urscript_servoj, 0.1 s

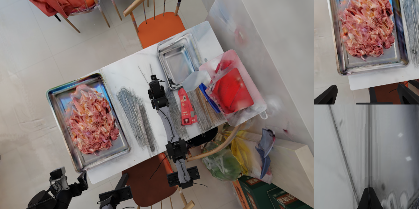R joints 3 148 129 -42 3 4, 612 -212 29, 48 -2 -88, -6 -100 0, 2. L joints 12 77 99 -85 7 11, 275 271 314, 44 -1 -90, -1 -100 1, 92. Camera 454 -176 1031, 5 -2 -100, -27 -96 0
servoj([0.0445, 2.5878, 2.2494, -0.7248, 0.0483, 0.0764]) # right
rq_move(249) # right
servoj([0.2107, 1.3484, 1.7201, -1.4802, 0.1170, 0.1911]) # left
rq_move(0) # left

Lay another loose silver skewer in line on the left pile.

servoj([0.0442, 2.5661, 2.2613, -0.7216, 0.0498, 0.0747]) # right
rq_move(255) # right
